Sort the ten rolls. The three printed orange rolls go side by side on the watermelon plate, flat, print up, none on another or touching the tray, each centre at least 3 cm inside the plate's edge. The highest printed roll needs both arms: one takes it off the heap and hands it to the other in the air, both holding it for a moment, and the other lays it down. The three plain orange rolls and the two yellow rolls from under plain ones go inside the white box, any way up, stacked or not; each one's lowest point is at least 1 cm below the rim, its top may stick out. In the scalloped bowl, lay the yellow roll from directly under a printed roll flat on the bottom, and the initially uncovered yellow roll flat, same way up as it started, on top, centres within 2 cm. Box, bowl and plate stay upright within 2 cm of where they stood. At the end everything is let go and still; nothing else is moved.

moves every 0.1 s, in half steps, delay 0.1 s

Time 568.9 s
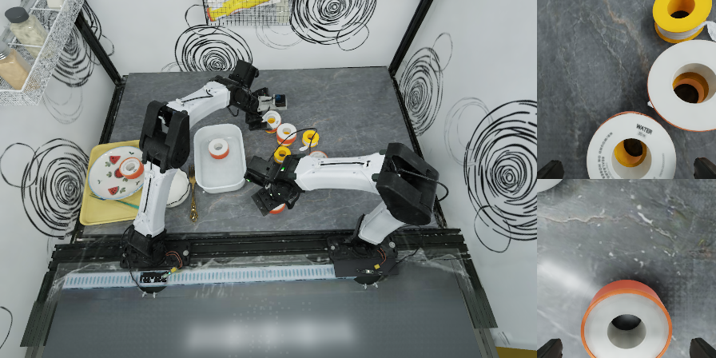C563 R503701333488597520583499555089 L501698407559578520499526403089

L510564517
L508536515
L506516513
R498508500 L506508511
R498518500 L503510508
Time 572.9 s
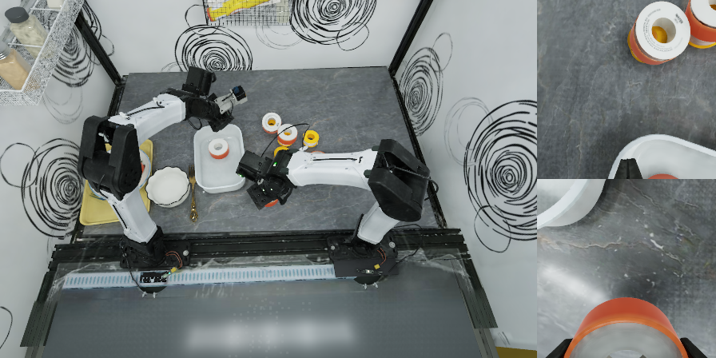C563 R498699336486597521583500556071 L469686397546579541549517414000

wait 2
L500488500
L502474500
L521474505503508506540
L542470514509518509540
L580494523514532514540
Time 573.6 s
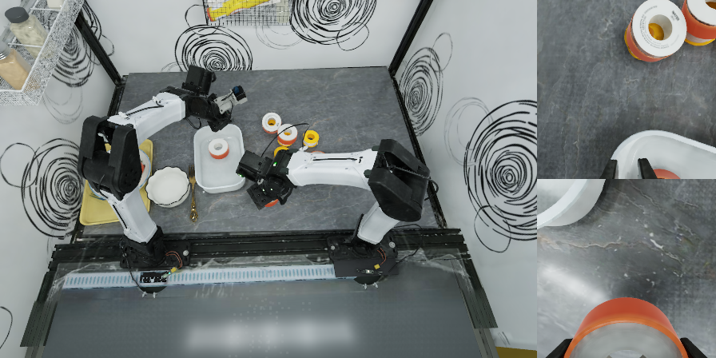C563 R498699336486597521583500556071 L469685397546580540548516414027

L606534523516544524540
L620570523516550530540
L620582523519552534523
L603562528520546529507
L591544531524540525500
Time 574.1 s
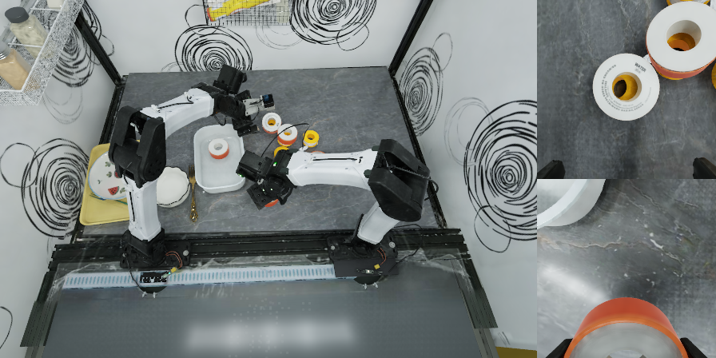C563 R498699336486597521583500556071 L490692399547582533518528406089

L566532525519532522500
L549530519515524518500
L528526510508514515500
L515522506506508511500
L508516503503504510500
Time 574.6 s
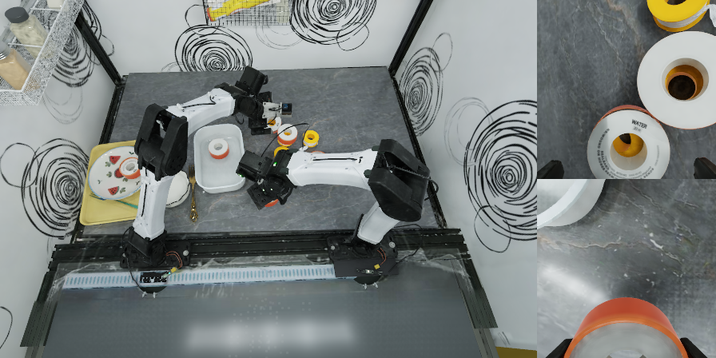C563 R498699336486597521583500556071 L501696403547582532499537407089

L509514505503502508500
L509514505501502506500
L509514505
L508514503
L504512499
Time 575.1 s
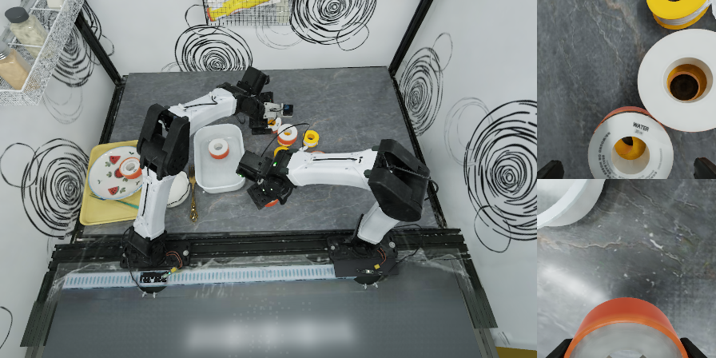C563 R498699336486597521583500556071 L502697403545583533497538408089

L502506500
hold
L500496502
hold
hold
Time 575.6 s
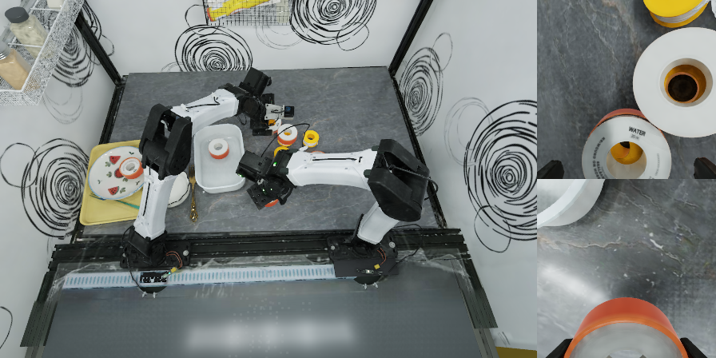C563 R498699336486597521583500556071 L502698403544584532496538408089

hold
L499512506
L499522510
L501542518497500496500
L504552526497500494500
L504546528499500492500
L502534528501500490500
L501512520503500490500
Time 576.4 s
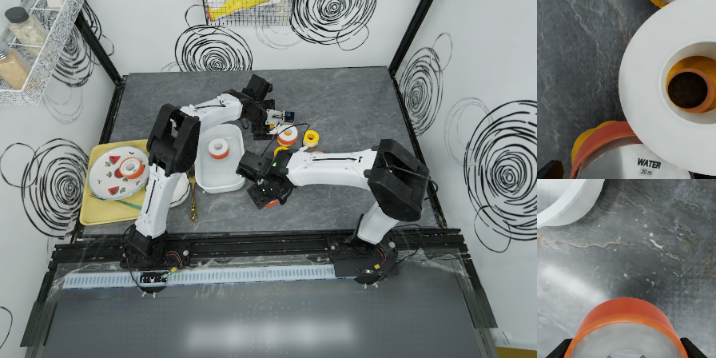C563 R498699336486597521583500556071 L502708405543585530496535406089

L504496516503502490500
L505492509503502492500
L503494506501502494500
L501496508501502494500
L501496506501502494500
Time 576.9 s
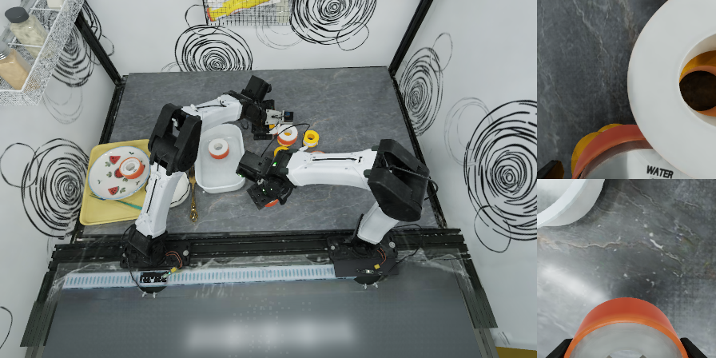C563 R498699336486597521583500556071 L503709406545584531496536407089

L501496506
L499498504
L500500500500500498460
L500502498498500500460
L498502498498500500460
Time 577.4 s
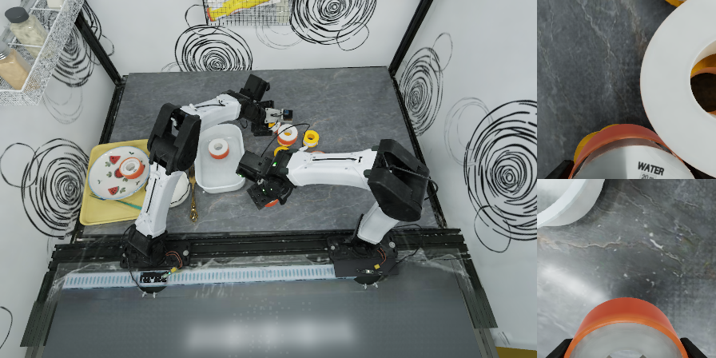C563 R498699336486597521583500556071 L503708408547583531497537407072

L498502498498500500460
L498502498498500500460
L497502496
L498484498
L498468498
L487428496500494500490
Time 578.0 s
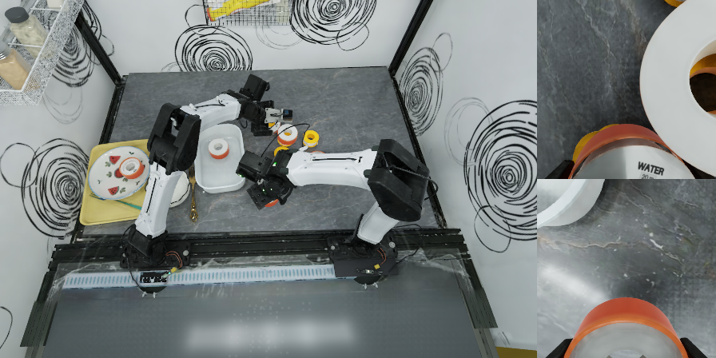C563 R498699336486597521583500556071 L503708407547583530496536407072

L479392495500490498490
L441366484499472494490
L412340480503456490490
L375356471502440486490
L356396466500430486490
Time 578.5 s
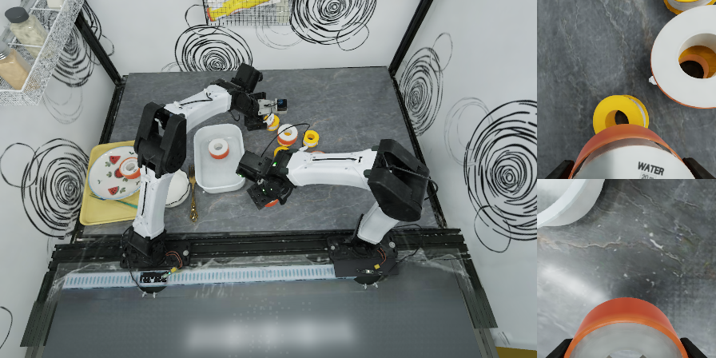C563 R498699336486597521583500556071 L495693404545583532508533406072

R500484500 L347452461494424487490
R500468500 L350480465494420487490
R489438508498502500490 L352488471498420486490
R480416513498504498490 L353480474504418485490
R448418532498510498490 L353474476506418485490
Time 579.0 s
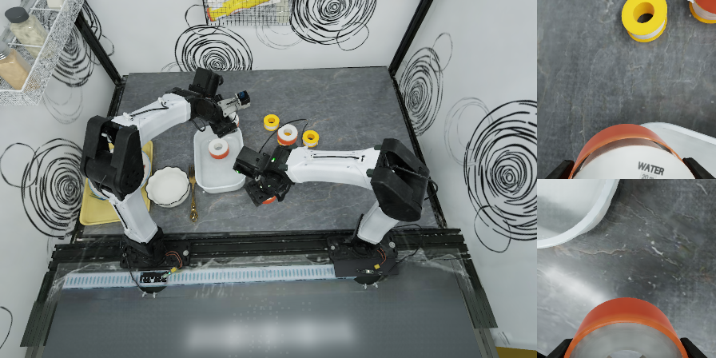C563 R495693337484596522583501556071 L465688395532584543551523417072

R430440546493516493490 L351474477508418485490
R417480556490520487490 L351478475506420485490
R414500561490522485490 L350486471504420487490
R413514559490524487490 L352488467502422488490
R414516561492524489490 L351492463502422488490
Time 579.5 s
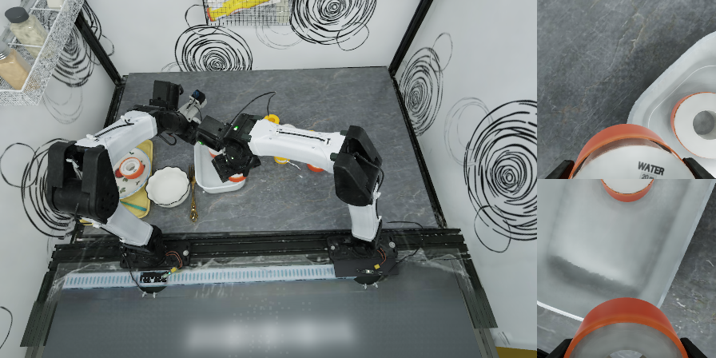C563 R472682349484596522587503549071 L435689388515584552586515451072

R432540550492522489490 L351494461500422488490
R453562539492520489490 L350496457499422490490
R492586517492514485490 L352500452497424490490
R509596505492510487490 L353504446497426490490
R516580500495508493490 L354506442495426491490
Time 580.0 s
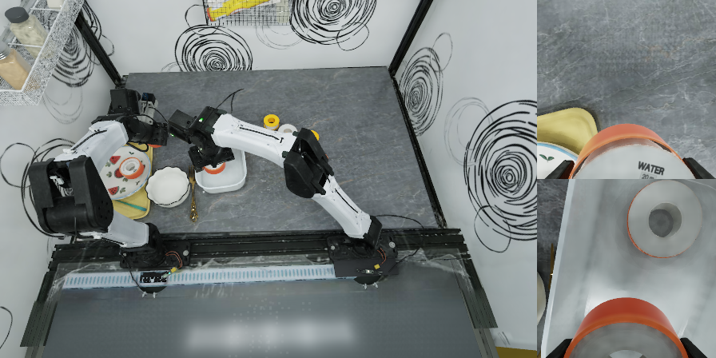C563 R456692359489597521591502540071 L405690382497585552600505498072

R508566503498506498490 L356504442495426491490
R503540506 L361504445493428491490
R499518508 L363506449493428491490
R501510506 L382514462493438493490
R505510503 L400520468493448495490
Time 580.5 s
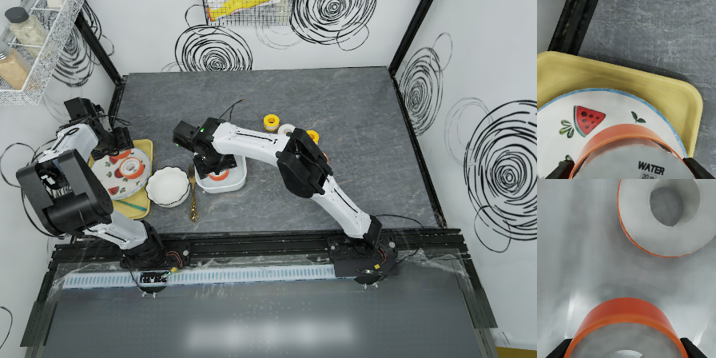C563 R457701358491597520592500539071 L375693373482589542590497544072

R508510503 L438528478496466499490
R510510501 L464528487498480502490
R510510501 L481514497501488506490
R508506499 L488506498501492508490
R504502499 L491502495499494506490
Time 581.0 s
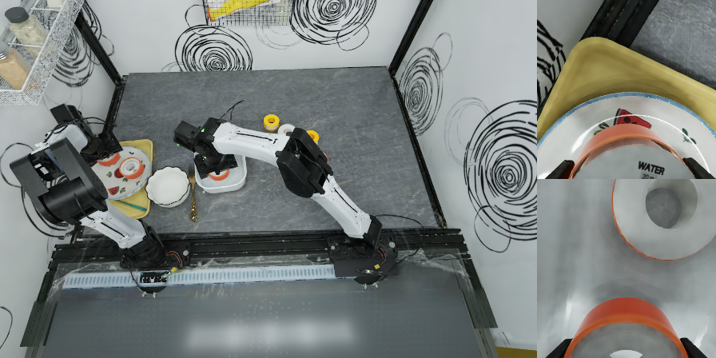C563 R457702359491598520592500538071 L366698370479591537581495559072

L491502493499494506490
L493502491499494506490
L493502491499494506490
L495502491499496504490
L495496495
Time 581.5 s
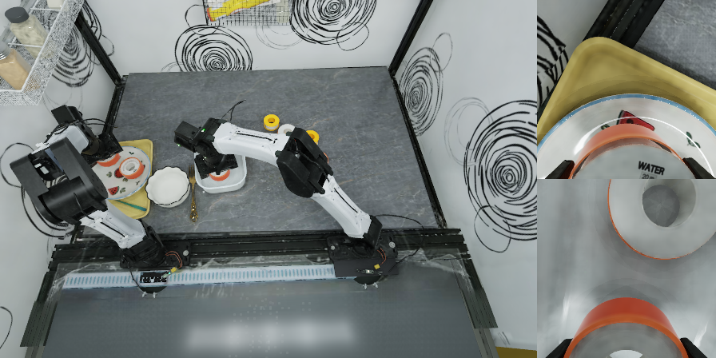C563 R458702359492598520593500538071 L365699370477590536580496560072

L496494499
L498494500
L500494500
L500494500
L500494500
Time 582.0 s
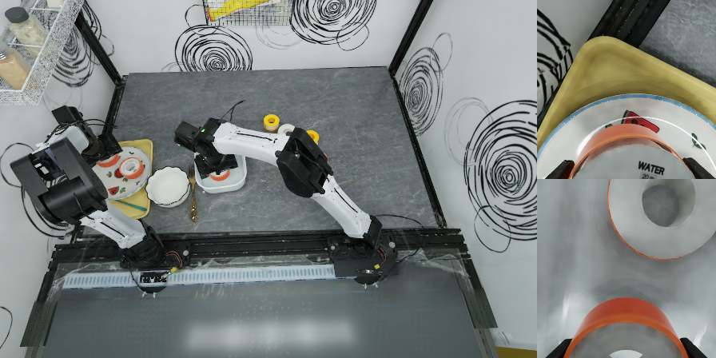C563 R458702359492598520593500538071 L365699369476590536579497561072

L500494500
L500496500
hold
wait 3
R500510500 L502510500
R498522500 L502520500
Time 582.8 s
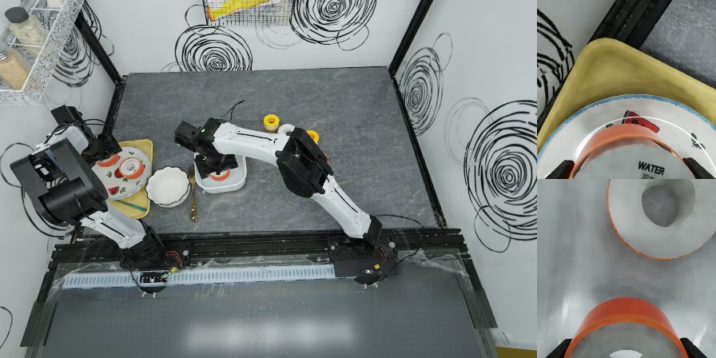C563 R458702359492598520593500538071 L365699369476590536579497561072

R498530500 L502536502
R492532501 L501546504
R490524501 L499546506
R490514503 L497548508
R490510503 L497534508
